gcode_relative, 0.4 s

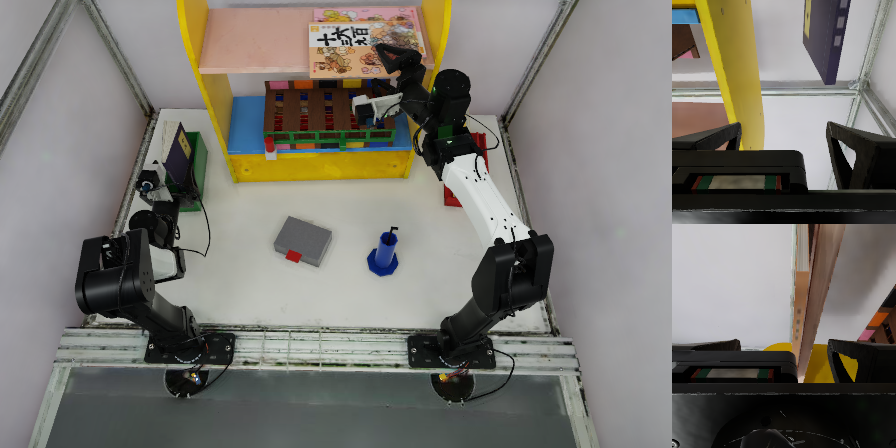R 467 -111 428, 79 62 6, 6 2 -100, 83. L 369 353 218, 98 -2 21, 2 100 2, 79. Camera -198 -24 969, 49 -1 -87, 1 -100 1

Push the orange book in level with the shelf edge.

T1 G91 G1 X-25.1 Y-25.2 Z-4.1 A1.2 B1.3 C-1.2 S43.5
T2 G91 G1 X3.3 Y-33.5 Z29.6 A1.2 B-3.2 C-0.9 S79.5
